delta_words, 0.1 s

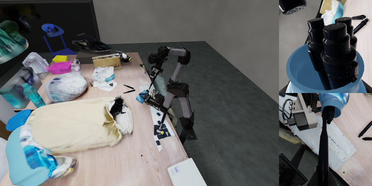R 141 706 964, -19 98 -10, -87 -12 47, 15. L 28 845 855, -79 4 61, 29 91 31, 83. Camera 954, 0 68 73, 100 0 0

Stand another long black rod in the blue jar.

R left 11 up 8 cw 1 tipleft 4 close 15 L close 41
